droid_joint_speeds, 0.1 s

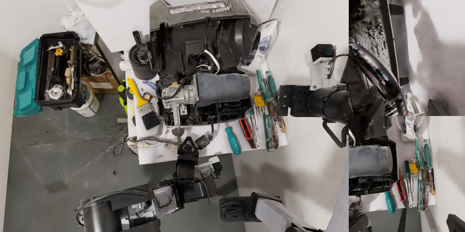R joints -14 77 100 -84 -7 -11, 280 -275 308, 48 1 -88, -1 -100 -2, 92. L joints -77 103 27 29 -60 47, 217 -31 35, 92 -14 -36, -35 5 -93, 50. Camera 79 28 817, 30 -1 -96, -2 -100 1

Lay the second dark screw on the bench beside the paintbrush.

[0.00, 0.00, 0.00, 0.00, 0.00, 0.00, 0.00, 0.01, -0.14, -0.29, 0.42, 0.28, 0.38, 0.42]
